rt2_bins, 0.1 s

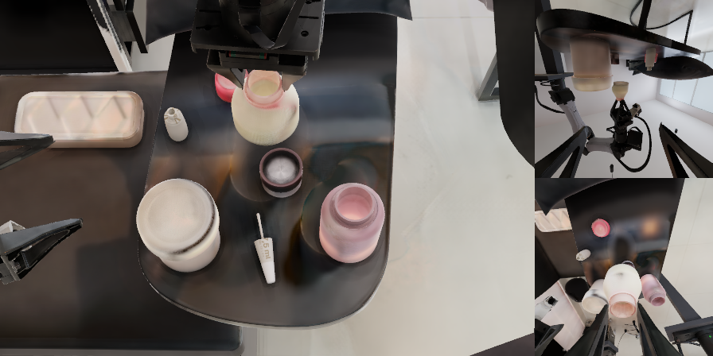R 332 -76 783, -1 0 -100, -42 -91 1, 34. L 323 138 729, 11 -98 -17, 99 11 -1, 91. Camera -5 9 1328, 40 -9 -91, -32 -95 -5

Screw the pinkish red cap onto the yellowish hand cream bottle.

0 124 149 133 128 127 140 168 128 128 128 128 128 128 0
